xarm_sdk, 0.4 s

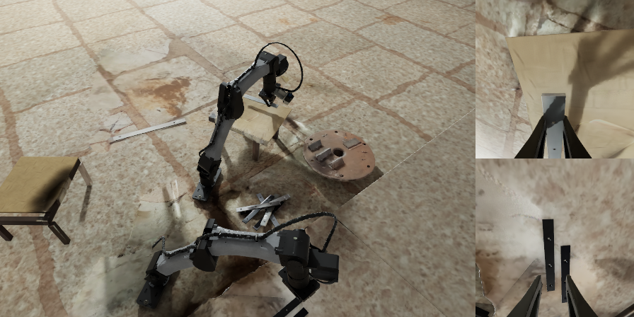R 470 -194 188, 17 2 -99, 80 -58 13, 32. L 177 617 227, 5 17 -98, -22 -96 -18, 22. Camera 408 -583 1112, -21 66 -72, 95 31 0
right.set_servo_cartesian([470.1, -194.3, 187.8, 172.7, -6.3, 54.9])
right.set_gripper_position(295)
left.set_servo_cartesian([177.2, 616.9, 227.0, -169.7, -0.5, -12.9])
left.set_gripper_position(197)

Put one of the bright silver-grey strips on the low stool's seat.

right.set_servo_cartesian([470.2, -194.3, 187.8, 172.7, -6.3, 54.9])
right.set_gripper_position(298)
left.set_servo_cartesian([179.1, 627.2, 202.6, -172.2, -1.9, -14.2])
left.set_gripper_position(0)
